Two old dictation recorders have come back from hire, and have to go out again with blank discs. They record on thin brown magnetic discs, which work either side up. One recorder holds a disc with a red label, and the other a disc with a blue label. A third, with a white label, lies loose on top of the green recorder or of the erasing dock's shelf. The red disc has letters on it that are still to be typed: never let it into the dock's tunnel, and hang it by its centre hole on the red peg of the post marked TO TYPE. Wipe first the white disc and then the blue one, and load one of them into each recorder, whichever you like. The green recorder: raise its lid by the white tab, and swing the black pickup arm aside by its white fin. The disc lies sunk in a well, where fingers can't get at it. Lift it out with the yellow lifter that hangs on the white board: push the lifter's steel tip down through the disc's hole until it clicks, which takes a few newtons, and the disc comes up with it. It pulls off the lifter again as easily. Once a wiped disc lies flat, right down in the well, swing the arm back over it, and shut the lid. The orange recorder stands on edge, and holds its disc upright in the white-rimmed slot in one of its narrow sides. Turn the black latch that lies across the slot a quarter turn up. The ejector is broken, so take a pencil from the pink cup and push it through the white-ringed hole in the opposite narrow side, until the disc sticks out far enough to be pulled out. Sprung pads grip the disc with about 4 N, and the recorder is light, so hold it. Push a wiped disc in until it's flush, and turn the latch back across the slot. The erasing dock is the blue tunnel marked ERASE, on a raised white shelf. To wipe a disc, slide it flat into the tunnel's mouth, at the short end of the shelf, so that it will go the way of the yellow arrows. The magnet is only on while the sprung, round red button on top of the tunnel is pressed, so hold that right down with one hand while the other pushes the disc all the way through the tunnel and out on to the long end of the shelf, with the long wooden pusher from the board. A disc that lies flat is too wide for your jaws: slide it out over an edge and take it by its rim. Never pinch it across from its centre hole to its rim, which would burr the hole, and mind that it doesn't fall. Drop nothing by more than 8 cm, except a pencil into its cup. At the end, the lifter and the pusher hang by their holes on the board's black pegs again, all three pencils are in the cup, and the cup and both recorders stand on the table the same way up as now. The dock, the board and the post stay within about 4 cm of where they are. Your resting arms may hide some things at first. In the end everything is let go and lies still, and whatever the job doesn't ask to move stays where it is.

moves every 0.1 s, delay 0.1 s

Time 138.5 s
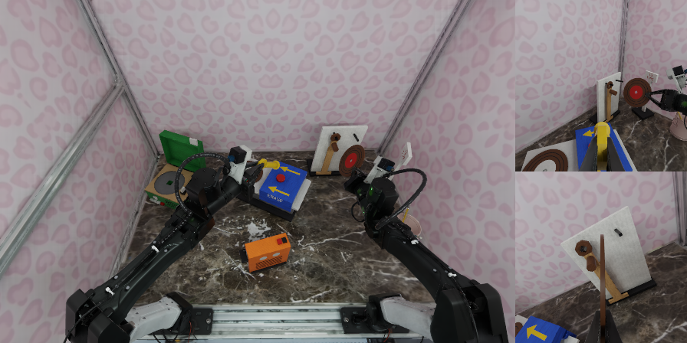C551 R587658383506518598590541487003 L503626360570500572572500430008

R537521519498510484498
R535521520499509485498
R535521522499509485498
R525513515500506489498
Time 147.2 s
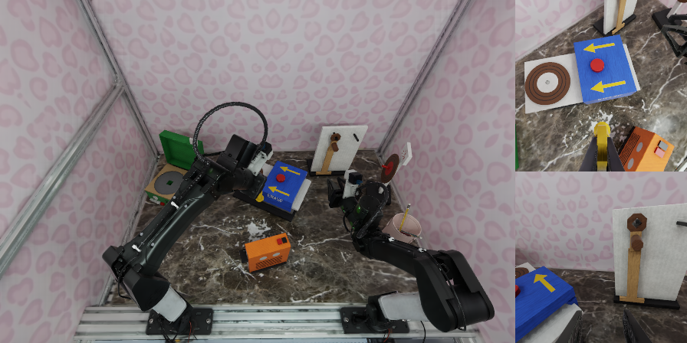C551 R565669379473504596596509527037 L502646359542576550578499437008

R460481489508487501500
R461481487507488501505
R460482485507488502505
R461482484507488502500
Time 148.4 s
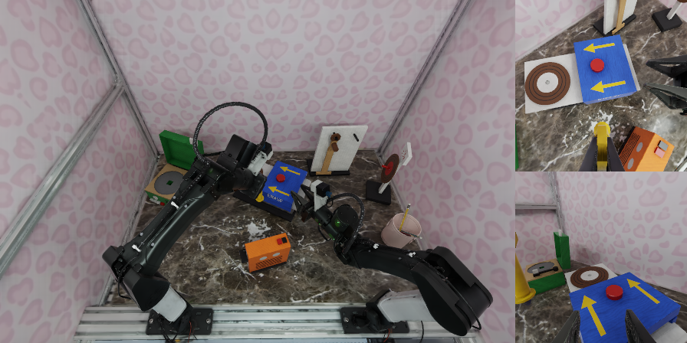C551 R530663363439495579579505562042 L502646359542576550578499437008

R463488481506489502500
R465489483505490502500
R469488485505492502500
R474486488505493502500
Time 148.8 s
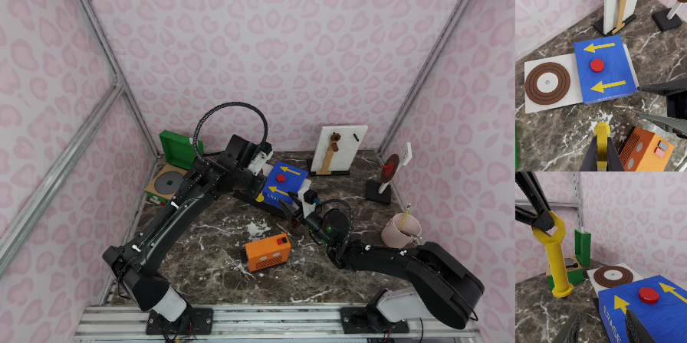C551 R520664357431495572572503569042 L502646359542576550578499437008

R483486493505496502500
R486488496504497502500
R486489496503497503500
R485490496503496503500
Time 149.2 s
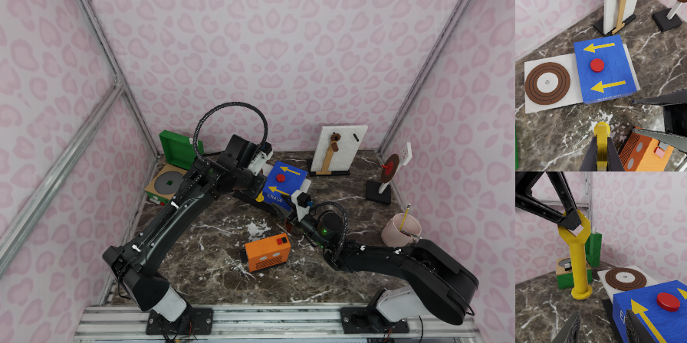C551 R515665354427494568568501573042 L502646359542576550578499437008

R486490496503496503500
R487489496503497503500
R487488495503496503500
R486488495503496502500
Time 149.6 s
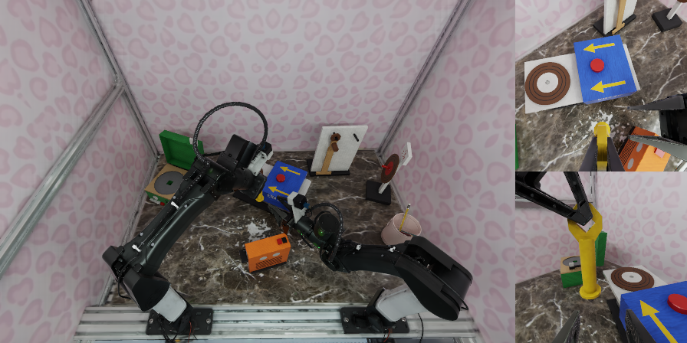C551 R512666353425495566566501575042 L502646359542576550578499437008

R488489497503497502500
R490489497503497502500
R493490498503498502500
R494489499503498503500
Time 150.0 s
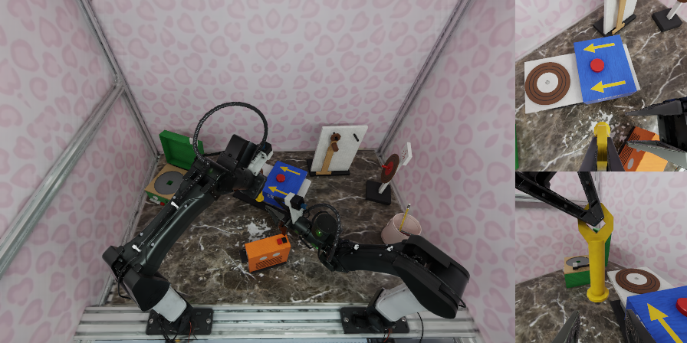C551 R510665353424495565565500576042 L502646359542576550578499437008

R494489499502498503500
R494490499502498503500
R496490499502499503500
R497493499
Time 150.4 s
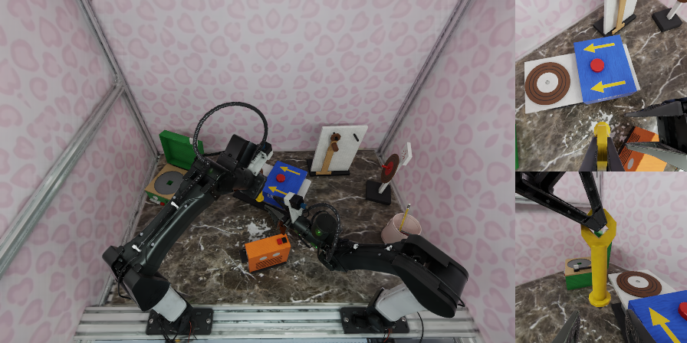C551 R509663352423492564564500577042 L502646359542576550578499437008

R499498499
hold
hold
hold
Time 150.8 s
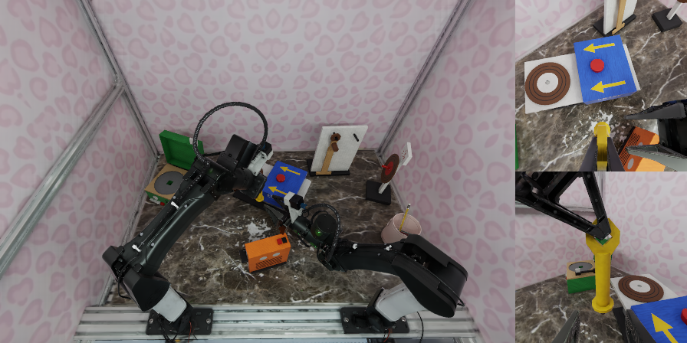C551 R509663352423491563563500577042 L502646359542576550578499437008

hold
R494501507499500499493
R488501511499501499493
R487501513
R488504511
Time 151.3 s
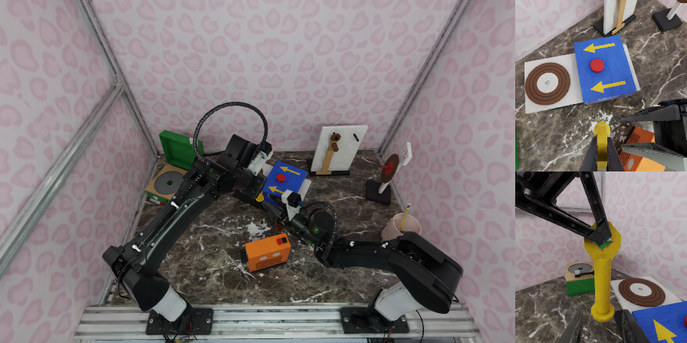C551 R505662355423490563563500578036 L502646359542576550578499437008

R491505509498501497500
R492505509498501497500
R493505508498501497500
R494507507498501497500
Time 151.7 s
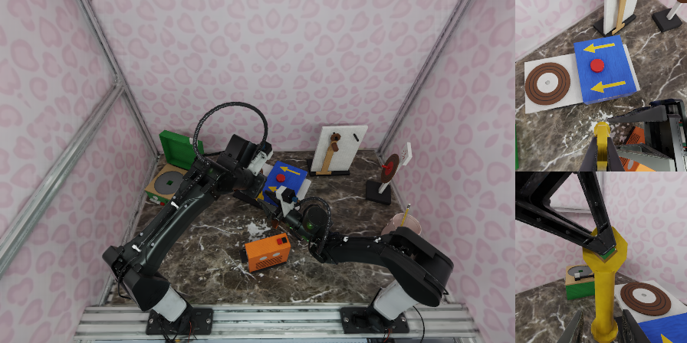C551 R503661357423490563563500578036 L502646359542576550578499437008

R494508507498501497500
R494507507498501497500
R495506506498501497500
R497506504498501497500
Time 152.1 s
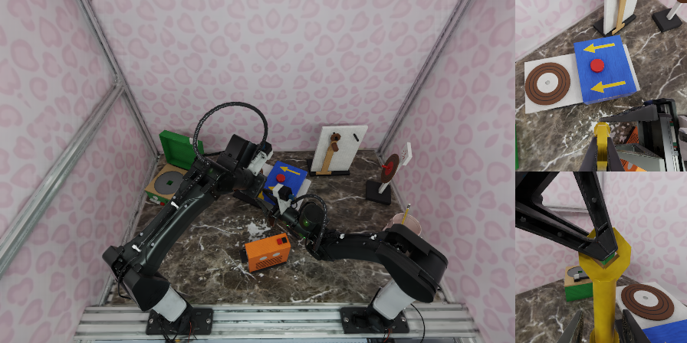C551 R501661359423490563563500578036 L502646359542576550578499437008

R499507503498501497500
R500508502498501497500
R500508502499501497500
R500507502499501498500
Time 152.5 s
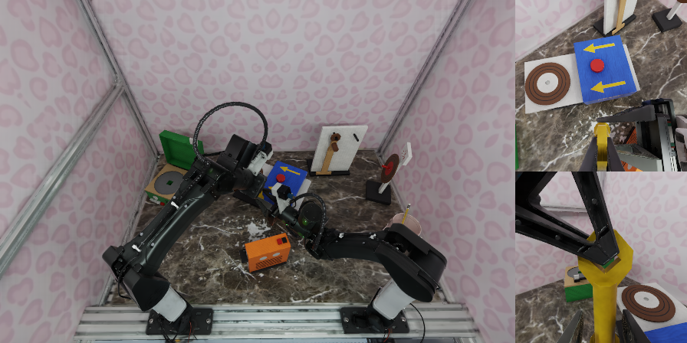C551 R500661359422491562563500578036 L502646359542576550578499437008

R500506502
R501504502499501498465
R501501501500501499465
R501500501500501500485
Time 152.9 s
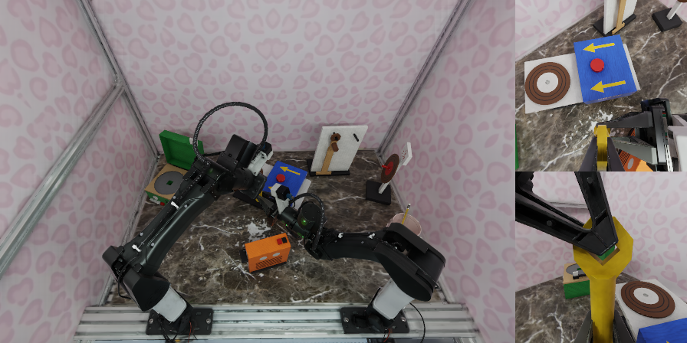C551 R500663359423493563563500577016 L502646359542576550578499437008

R501499500500500500485
R501500500500500500485
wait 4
L500500500501500500527
L500500500501500500527
L500501500500500500520
R501497500 L499502498
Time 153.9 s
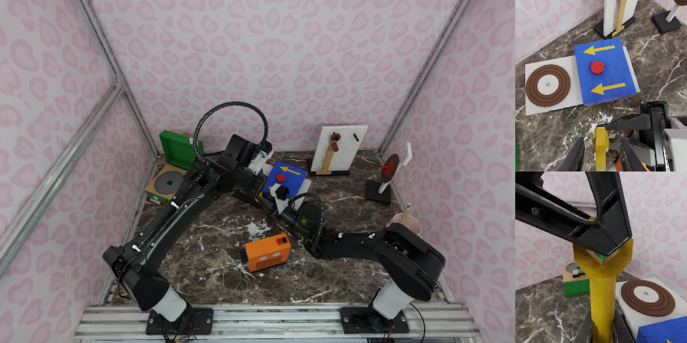C551 R500664359423494563563500577016 L503645359542575551578499437033

R501497500 L498503498
R501497500 L498503498
R501497500 L491492491
R501497500 L484481483
R500497500 L483476481
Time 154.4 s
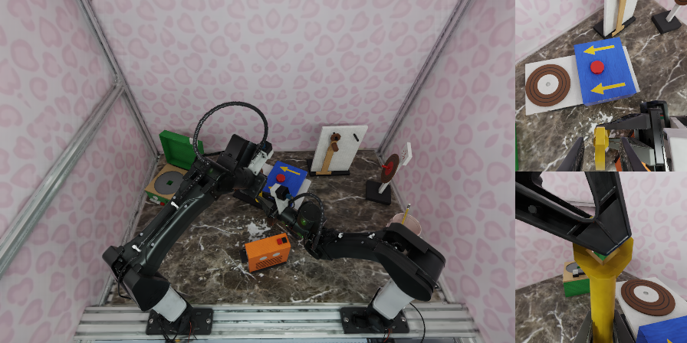C551 R500664359423494563563500577016 L502645358542576550578499437033

R515495504502504501490 L481481482498497497507
R529493508503507500490 L480493483496494494507
R542492511504510500490 L479503484494492491500
R535490509504509500490 L485507489494493492500
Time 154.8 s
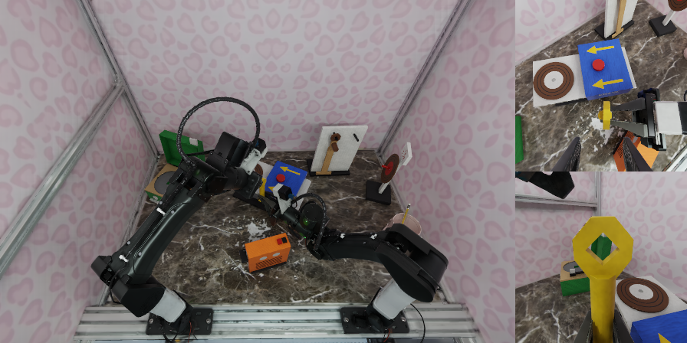C551 R504664361425494566566499575016 L497640354543574552579497439040

R533490509505509500490 L489506492494492490508
R535491510505510500490 L491504494494491488508
R541492511505511499490 L487506493494490487500
R545491517506513500490 L486505493494489486507
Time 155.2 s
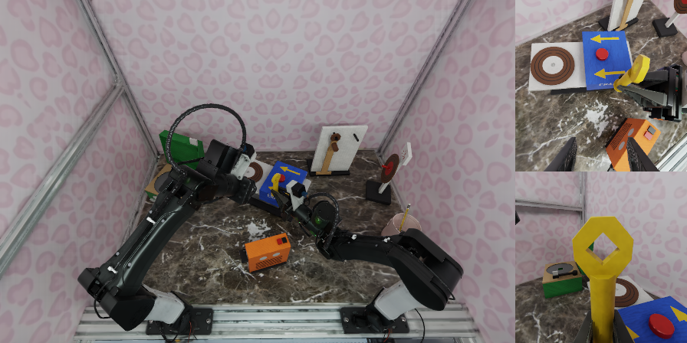C551 R515661364431491572573496569016 L493643351543575550583488446047

R543491519507514501490 L488504494494489485507
R541494521507514500490 L489505496494489485500
R540497523506514500490 L490507498494489485508
R539498526506514500490 L491509499493489486508
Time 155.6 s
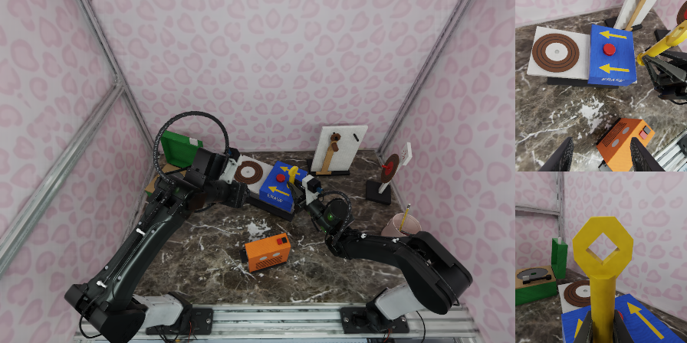C551 R529658371442486580582492557016 L488646349546573551587475457055

R537501528505513500490 L492508500494489486500
R536505529502513499490 L493509502494489485507
R536504530502513499490 L492510504494489485507
R535499529502513500490 L492510505494490485500
